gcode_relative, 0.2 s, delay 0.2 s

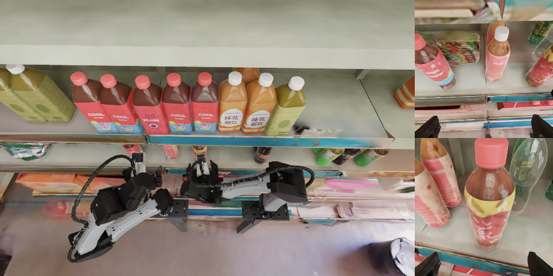R 169 69 462, 90 18 -40, 20 -98 -1, 92. L 106 270 560, 84 -3 -54, -2 -100 2, 93. Camera -185 31 1297, 51 1 -86, 2 -100 0

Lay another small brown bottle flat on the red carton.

T1 G91 G1 X0.2 Y0.3 Z0.0 A0.0 B0.0 C0.0 S93.1
